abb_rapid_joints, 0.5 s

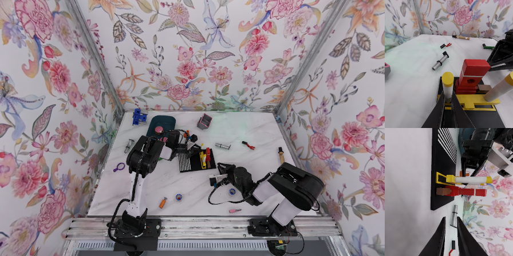R joints 41 97 12 61 9 -78, 282 -88 55, 78 49 -39, 40 8 91, 20. L joints -20 125 60 33 58 27, 388 14 58, 14 -95 -29, -99 -15 3, 12. Camera -124 71 882, 63 -1 -77, 0 -100 1
T_ROB_R: MoveAbsJ [40.9,96.8,12.2,61.4,8.6,-78.2], vmax, fine, tool0;
T_ROB_R: g_MoveTo 19.7;
T_ROB_L: MoveAbsJ [-19.8,125.2,59.6,33.3,58.5,26.7], vmax, fine, tool0;
T_ROB_L: g_MoveTo 12.0;

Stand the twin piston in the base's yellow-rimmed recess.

T_ROB_R: g_MoveTo 19.3;
T_ROB_L: MoveAbsJ [-19.7,127.1,58.7,38.1,59.8,26.7], vmax, fine, tool0;
T_ROB_L: g_MoveTo 0.0;
